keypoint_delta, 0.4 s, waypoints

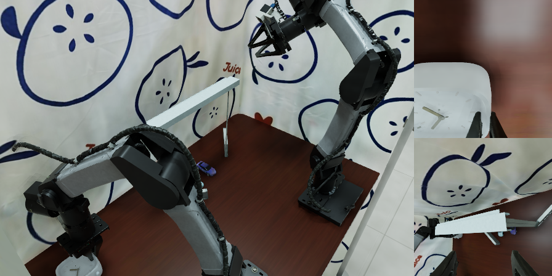R 144 349 894, -82 56 5, 50 69 53, 55. L -283 698 445, 4 100 -3, 67 0 75, 10. Camera 743, 0 60 80, 100 0 0

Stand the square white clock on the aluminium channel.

R500500500498497498502503503 L550357551427496473440486491
